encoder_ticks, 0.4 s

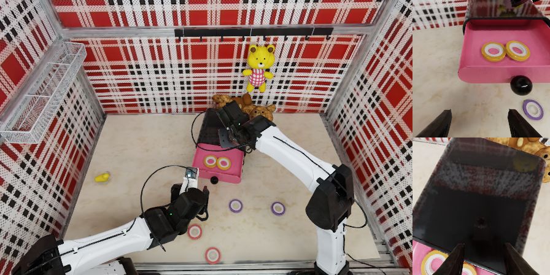R joints 38 114 111 -52 18 24, 435 -34 213, 60 7 -80, 14 -99 2, 43. L joints -56 65 35 -8 -37 -25, 260 97 165, 84 -20 -50, -23 -97 0, 63. Camera -124 61 896, 63 -1 -77, -1 -100 0
2480,3350,3307,1454,2253,2317,43,1409,2787,2447,1956,1633,1764,63

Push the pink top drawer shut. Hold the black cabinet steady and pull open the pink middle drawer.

2271,3407,3324,1721,1864,1910,0,1327,2939,2485,2120,1554,1768,63
